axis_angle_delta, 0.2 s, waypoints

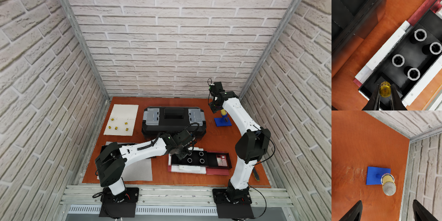R 473 -290 222, 49 -40 -77, 17 -83 54, 67. L 214 -39 123, 28 -35 -89, -77 -64 1, 15. Camera -118 60 895, 63 0 -78, 1 -100 1

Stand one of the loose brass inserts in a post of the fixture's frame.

right rotation: 0.29 -0.96 -0.02 0.1; gripper: 6.6
left position: 0.2 -3.9 0.4; rotation: -0.50 -0.86 0.13 1.9; gripper: 0.8
